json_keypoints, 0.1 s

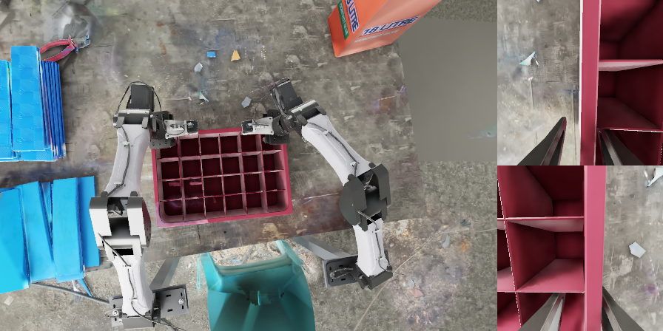R 457 -90 89, 0 30 -95, 100 -4 -2, 42. L 484 198 93, 2 -35 -94, -100 3 -4, 43. Camera 301 108 1053, 6 -13 -99, -13 -98 13
{"right": {"points": [457.1, -126.1, 203.3, 425.4, -88.9, 89.4, 487.7, -91.6, 88.2]}, "left": {"points": [481.4, 239.6, 205.2, 452.7, 198.9, 91.6, 515.7, 196.8, 93.9]}}

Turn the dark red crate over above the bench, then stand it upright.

{"right": {"points": [451.2, -127.1, 255.4, 422.6, -96.2, 138.5, 487.0, -99.6, 139.6]}, "left": {"points": [467.3, 239.0, 257.5, 437.7, 208.5, 140.7, 502.2, 206.3, 142.8]}}
